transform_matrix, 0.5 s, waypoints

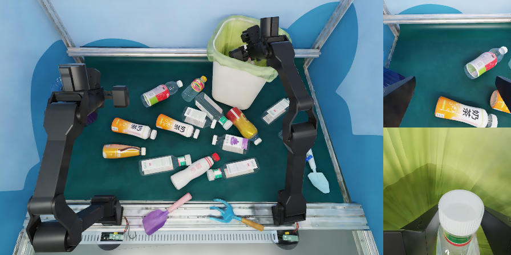R 602 -190 219, 72 22 -66, 39 -91 12, 36. L 349 308 281, 76 0 -65, 0 -100 0, 86. Camera -81 40 863, 46 -2 -89, 0 -100 2
right matrix: 0.577 0.391 0.717 0.602 0.346 -0.912 0.219 -0.190 0.740 0.121 -0.661 0.219; gripper: 0.036
left matrix: 0.648 -0.004 0.761 0.349 -0.007 -1.000 0.000 0.308 0.761 -0.005 -0.648 0.281; gripper: 0.086

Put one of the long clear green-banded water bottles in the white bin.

right matrix: 0.595 0.411 0.690 0.602 0.387 -0.900 0.202 -0.192 0.704 0.147 -0.695 0.202; gripper: 0.000
left matrix: 0.647 -0.004 0.762 0.349 -0.007 -1.000 0.000 0.308 0.762 -0.005 -0.647 0.281
